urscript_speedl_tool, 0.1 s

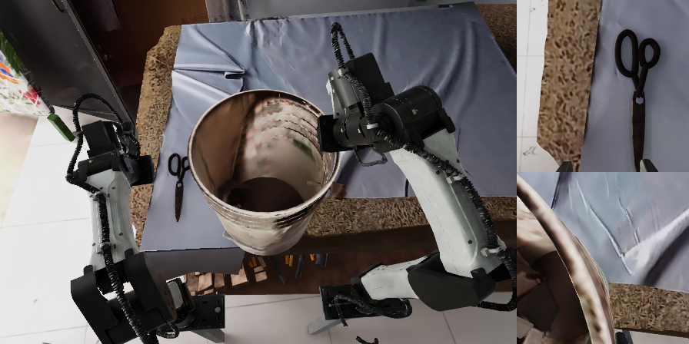R 150 500 399, -13 83 54, 99 5 15, 11. L -302 664 416, -7 84 54, 99 0 13, 42. Camera 853, 0 85 53, 100 0 0

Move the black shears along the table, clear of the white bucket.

speedl(in_tool([-0.005, 0.002, -0.005, 0.00, 0.03, 0.01]), a=5) # right
rq_move(255) # right
speedl(in_tool([0.000, 0.000, 0.000, 0.00, 0.00, 0.00]), a=5) # left
rq_move(141) # left
